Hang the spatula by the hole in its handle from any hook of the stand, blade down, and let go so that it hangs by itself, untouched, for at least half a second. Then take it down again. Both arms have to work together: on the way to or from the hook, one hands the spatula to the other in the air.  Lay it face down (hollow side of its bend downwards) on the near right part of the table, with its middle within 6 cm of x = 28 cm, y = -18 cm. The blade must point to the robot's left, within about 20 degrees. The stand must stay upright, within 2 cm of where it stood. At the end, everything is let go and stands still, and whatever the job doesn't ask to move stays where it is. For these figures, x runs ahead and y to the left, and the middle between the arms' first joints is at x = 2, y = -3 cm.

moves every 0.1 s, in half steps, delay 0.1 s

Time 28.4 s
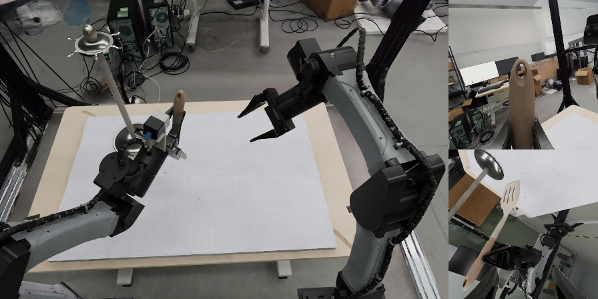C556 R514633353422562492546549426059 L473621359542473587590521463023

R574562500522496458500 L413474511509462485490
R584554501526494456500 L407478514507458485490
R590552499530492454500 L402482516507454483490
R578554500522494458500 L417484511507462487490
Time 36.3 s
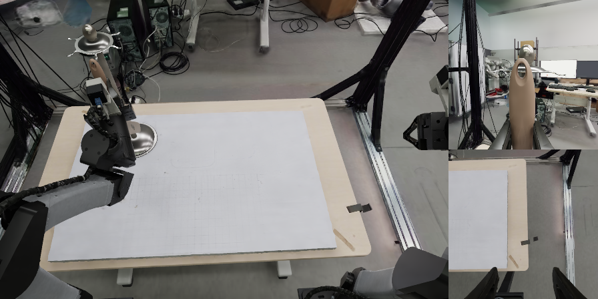C556 R599618337497586550600501503059 L430617376469467589594499533022

R504504494 L505510506494502504490
R504500494 L505510506494502504490
R504500494 L505510506494502504490
R502500496 L505510506494502504490
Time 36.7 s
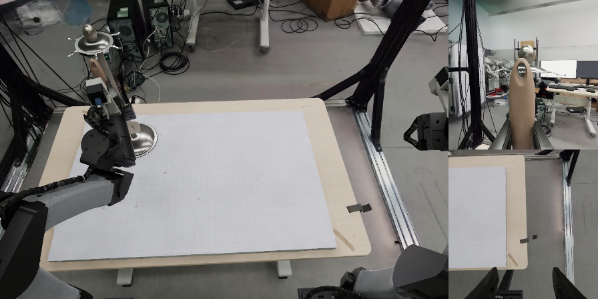C556 R600618337498587550600501503059 L430617376469467589594499533022

R502500496 L505510506494502504490
R502500496 L506508504496502504490
R502500496 L506506504
R502500496 L506502502
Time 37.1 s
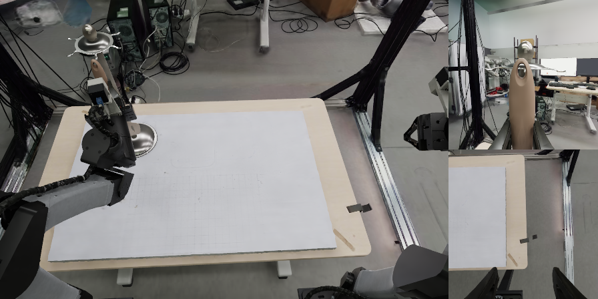C556 R600618337498587549600501503059 L430618377469469590594500533022

R502500496 L506502502
L504502502
L506502502
L504502502
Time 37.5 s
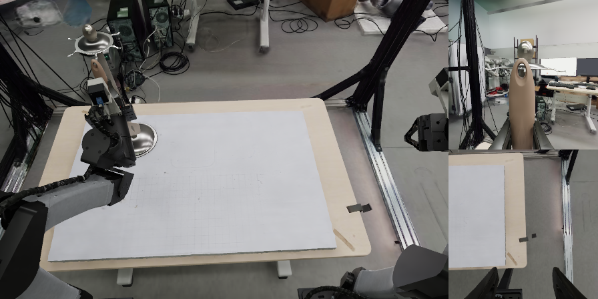C556 R600618336499587548600500502059 L430618377469469590594500533022

L504502502
L504502502
L504502502
L504502502
L504502502
L504502502
hold
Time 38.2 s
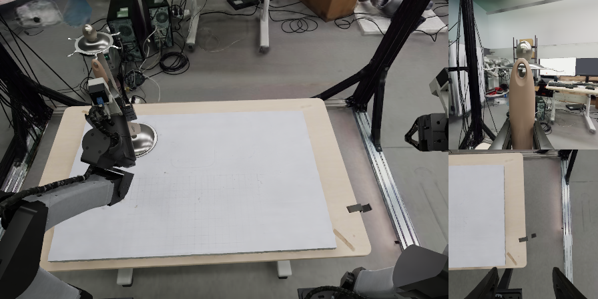C556 R600618336499587549600500502059 L430618377470469590595501532022

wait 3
L500498502
L500498506
L499498510
L497500512
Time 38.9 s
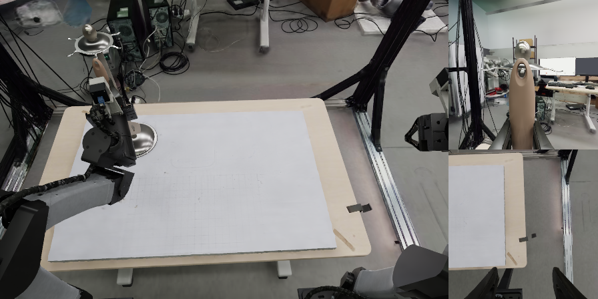C556 R600618336499587549600500502059 L430617378470469590595501532022

L495502512500498500490
L495502512
L495502512
L493500509
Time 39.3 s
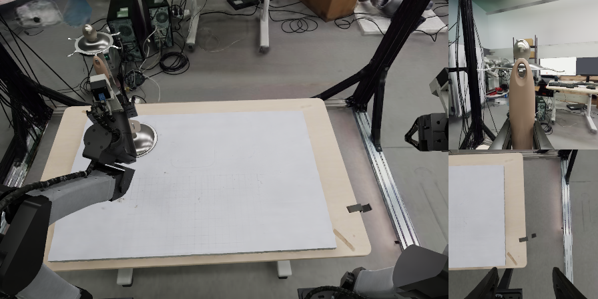C556 R600618336499587549600500502059 L430618380469469590595501533022

L493502509500498500490
L495502510
L495506508
L496506506500498500490
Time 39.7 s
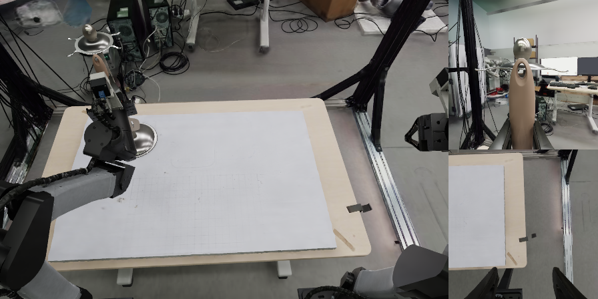C556 R600618336499587549600500502059 L429618381469469590594501533022

L496506504
L498504502
hold
L496498498
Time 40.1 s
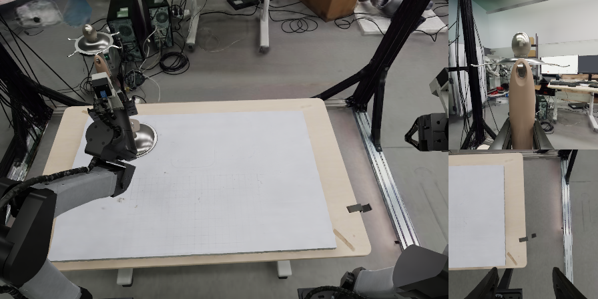C556 R600618336499587549600500502059 L429619382469470590594502533022

L496498498
L496498498
L496498498
L496498498
L498498498
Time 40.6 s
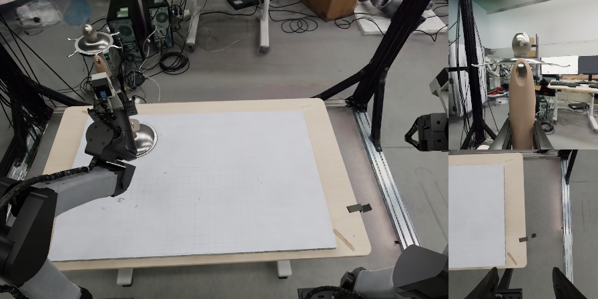C556 R600618336499587549600500502059 L429619382469469590594502534022

hold
hold
hold
hold
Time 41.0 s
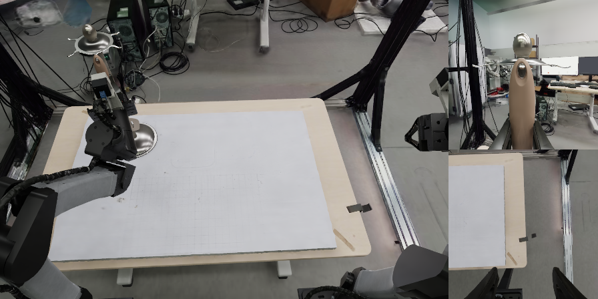C556 R600618336499587549600500502059 L429619382468469590594501534022

L498500498498498500540
L498500498498498500540
L498502498498498500540
L498502500498498500515
L498502500498498500510
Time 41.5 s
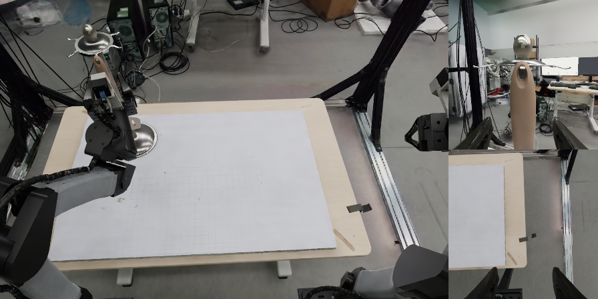C556 R600618336499587549600500502059 L429619382468468589594501534072

hold
hold
hold
hold
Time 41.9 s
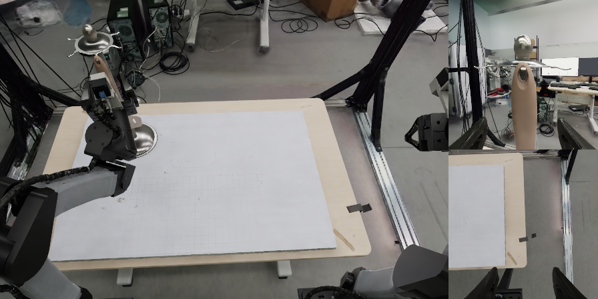C556 R600618336499587549600500502059 L429619382468468589594501534075

hold
hold
hold
hold
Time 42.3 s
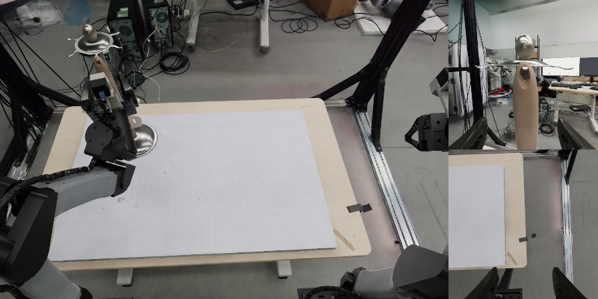C556 R600618336499587549600500502059 L428619382467469589594501535075

hold
hold
hold
hold
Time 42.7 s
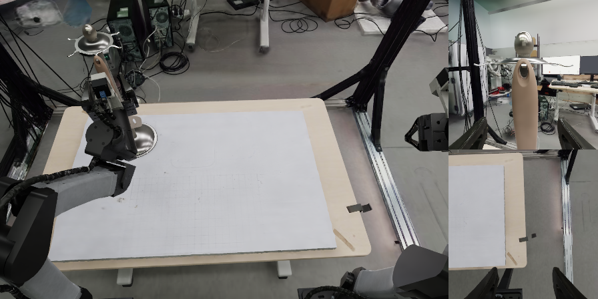C556 R600618336499587549600500502059 L428620382467470590594502535075

L502496498
hold
L500496498500502500460
L500496498500500500460
L500496498500500500460
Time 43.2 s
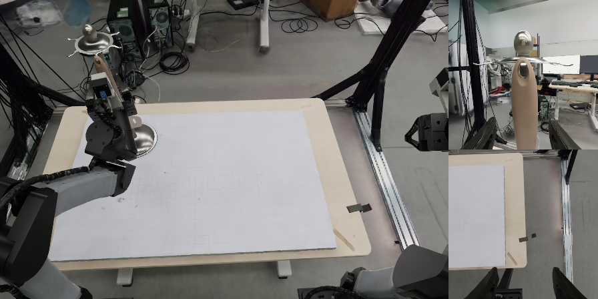C556 R600618336499587549600500502059 L428620382468470590594502535036

L500494496502502498465
L498494498502500498474
L500492496502502498479
L500494496502502498479
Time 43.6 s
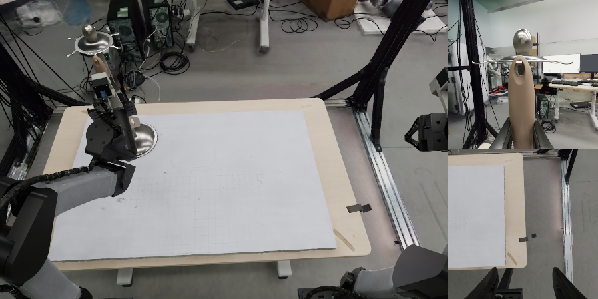C556 R600618336499587549600500502059 L428620382468470590594503535022

L500494496502502498479
L500494496
L500494496
L500494496
L502494496
L502494496
L500494496
L500494496
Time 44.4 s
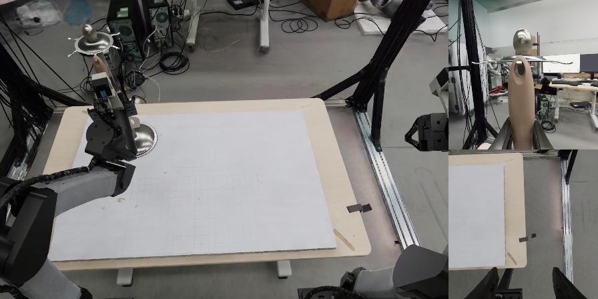C556 R600618336499587549600500502059 L428620382468471590594503535022

L500494496
L502494496
L502494496
L500494496
L500494496
L500494496
L502494496
L502494496
L502494496
L500494496
L500494496
L500494496
L500494496
L500494496
L502494498
hold
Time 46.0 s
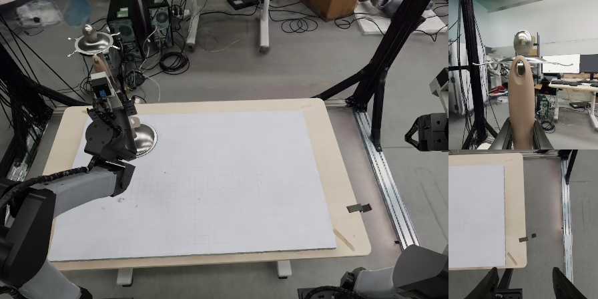C556 R600618336499587549600500502059 L428619382468470590594502534022

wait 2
L498490496504500500490
L499480492
L497474490506500498490
L497470490506500498490
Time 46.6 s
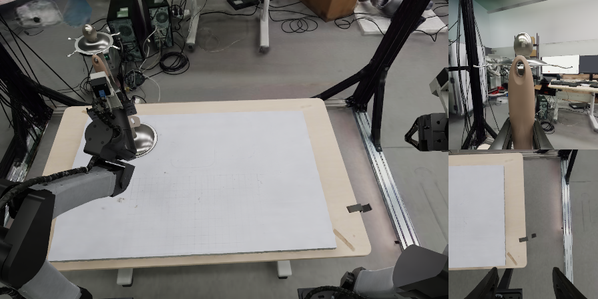C556 R600618336499587549600500502059 L428618381468469590594501534022

L496480494
L498482494506500498490
L499482492506500498490
L501482488506500498490
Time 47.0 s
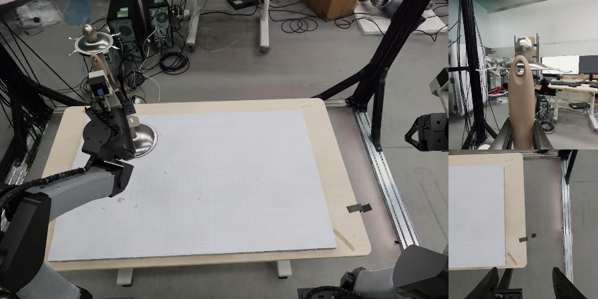C556 R600618336499587549600500502059 L428618381468470590594502534022

L501482484506500498490
L501484482506500498490
L502484480506502498490
L502486478506502498490
L506486476506502498490
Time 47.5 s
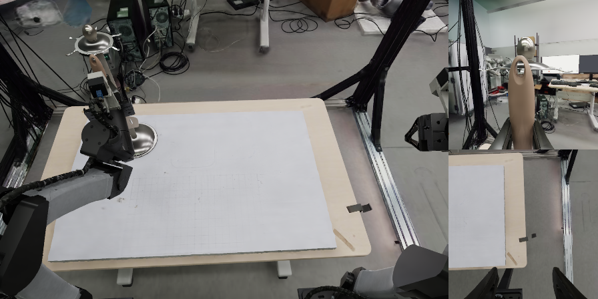C556 R600618336499587549600500502059 L428618380468471590594502534022

L508488477506504498490
L510490477506504498490
L510490477506504498490
L510492481504504498490
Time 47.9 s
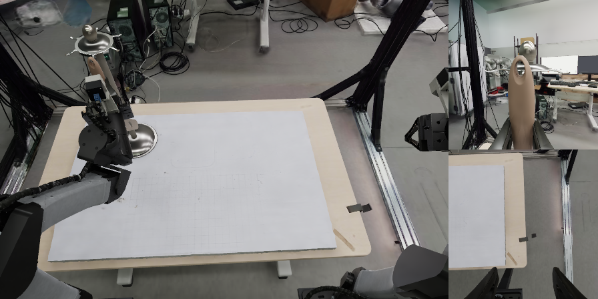C556 R600618336499587549600500502059 L428617377469470590594502533022

L509496487
L507498493
L506502496
L506504498
